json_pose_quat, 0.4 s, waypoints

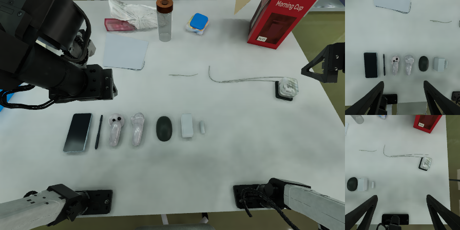R 278 -351 317, 51 -1 -86, 1 -100 2, 94. L 272 189 248, 33 -6 -94, 2 -100 7, 78. Camera 67 10 559, 40 -3 -91, -3 -100 1
{"right": {"position": [0.278, -0.351, 0.317], "rotation": [0.007, 0.964, 0.009, 0.264], "gripper": 0.094}, "left": {"position": [0.272, 0.189, 0.248], "rotation": [0.031, 0.986, 0.014, 0.166], "gripper": 0.078}}

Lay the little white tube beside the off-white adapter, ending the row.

{"right": {"position": [0.277, -0.351, 0.317], "rotation": [0.007, 0.964, 0.009, 0.265]}, "left": {"position": [0.268, 0.257, 0.273], "rotation": [0.010, 0.980, 0.012, 0.199], "gripper": 0.086}}
